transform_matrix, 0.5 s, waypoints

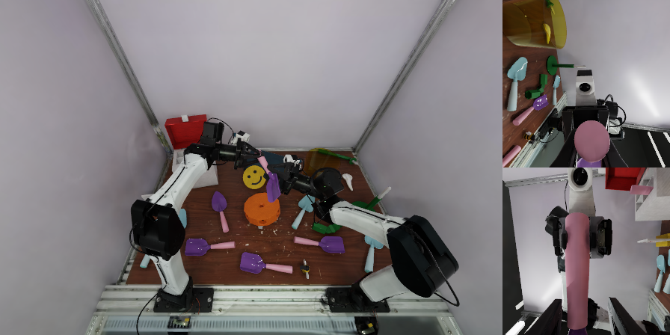R 336 4 314, 29 94 17, -1 18 -98, 42. L 398 36 325, -1 -98 -18, -1 -18 98, 24. Camera -49 63 800, 64 1 -77, 0 -100 -1
right matrix: 0.957 -0.014 0.288 0.336 -0.281 0.184 0.942 0.004 -0.066 -0.983 0.172 0.314; gripper: 0.042
left matrix: 1.000 -0.005 -0.010 0.398 -0.011 -0.178 -0.984 0.036 0.003 0.984 -0.178 0.325; gripper: 0.024

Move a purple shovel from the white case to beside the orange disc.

right matrix: 0.953 0.008 0.304 0.342 -0.300 0.184 0.936 0.008 -0.049 -0.983 0.178 0.321; gripper: 0.043
left matrix: 1.000 -0.006 -0.010 0.398 -0.011 -0.178 -0.984 0.036 0.004 0.984 -0.178 0.325; gripper: 0.000
